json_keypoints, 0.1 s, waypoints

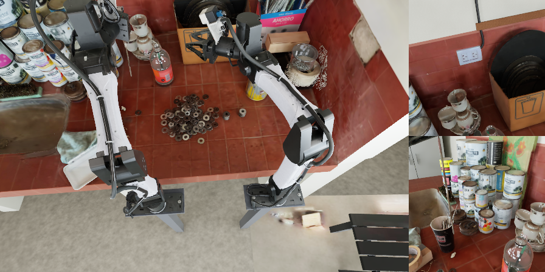R 409 56 410, 43 90 -9, 90 -44 -1, 43. L 443 257 499, 98 -18 -12, -20 -96 -18, 2. Camera -198 44 902, 47 -1 -88, -5 -100 -2
{"right": {"points": [357.1, -52.0, 420.5, 380.9, 69.3, 410.1, 437.6, 41.7, 409.5]}, "left": {"points": [325.6, 278.2, 513.7, 440.5, 246.3, 496.9, 444.9, 267.6, 500.8]}}

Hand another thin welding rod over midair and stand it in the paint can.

{"right": {"points": [350.3, -24.3, 433.6, 366.6, 98.5, 424.7, 425.5, 74.0, 423.7]}, "left": {"points": [314.4, 263.4, 497.4, 419.8, 207.4, 481.2, 427.8, 225.7, 482.4]}}
